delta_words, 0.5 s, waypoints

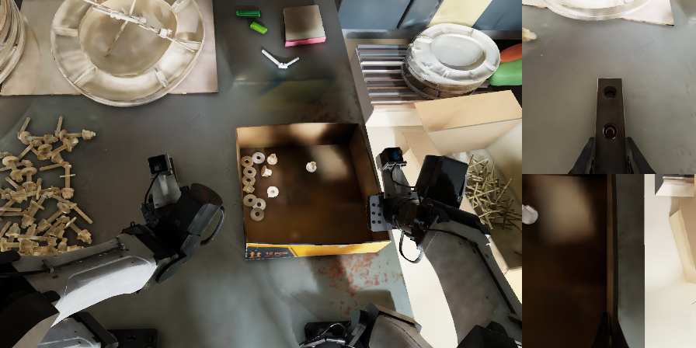R 295 654 252, -4 88 47, 99 -1 11, 3. L -125 667 274, -22 60 77, 96 -2 28, 29. Camera 717, 8 90 43, 100 -9 0

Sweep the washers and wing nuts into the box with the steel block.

R right 5 down 5 away 7 tipaway 2 tipright 2 close 3 L left 3 down 15 near 4 tipnear 2 tipleft 2 close 10
